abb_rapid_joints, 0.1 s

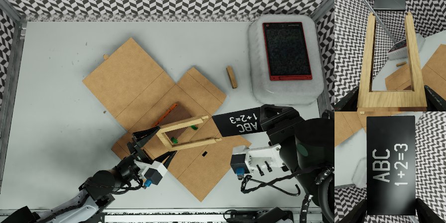R joints 28 70 99 -77 16 -98, 258 -217 353, 69 6 -72, 61 48 63, 68. L joints -49 86 16 76 3 38, 241 8 183, 60 -79 7, -61 -52 -60, 84. Camera 155 7 851, 25 -1 -97, -1 -100 1
T_ROB_R: MoveAbsJ [28.4,69.6,98.9,-77.3,16.2,-98.0], vmax, fine, tool0;
T_ROB_R: g_MoveTo 68.0;
T_ROB_L: MoveAbsJ [-49.2,86.4,15.7,75.9,3.4,37.9], vmax, fine, tool0;
T_ROB_L: g_MoveTo 83.9;

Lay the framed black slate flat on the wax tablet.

T_ROB_R: MoveAbsJ [28.8,70.2,98.6,-77.3,15.9,-97.6], vmax, fine, tool0;
T_ROB_R: g_MoveTo 53.1;
T_ROB_L: g_MoveTo 68.7;
